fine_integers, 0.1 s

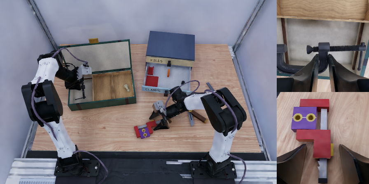R 221 -45 19, -29 87 -40, 95 31 -1, 59. L 388 339 99, 15 -50 -85, -97 -22 -4, 16. Camera -176 13 974, 52 2 -85, 1 -100 -1
22073,-4485,1917,-12151,-16739,-7895,5853,38816,33936,9851,21467,-17332,6466,1647

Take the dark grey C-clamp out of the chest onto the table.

22055,-4465,1930,-12146,-16739,-7875,5868,38979,33730,13445,21477,-17574,6998,0
